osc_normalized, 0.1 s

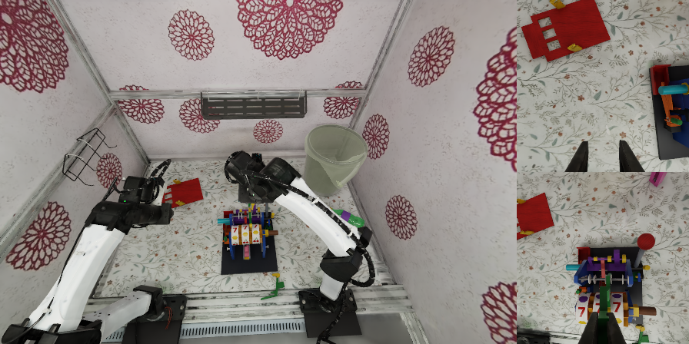R 265 -46 331, 48 13 -87, 1 -99 -15, 8. L 253 257 247, 49 -9 -87, -8 -100 6, 25. Camera -116 -46 884, 65 -3 -76, -4 -100 0

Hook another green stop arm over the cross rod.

[0.019, -0.002, -0.047, -0.030, -0.002, -0.056, 1.00, 0.021, 0.062, -0.016, 0.023, 0.055, 0.036, 0.48]
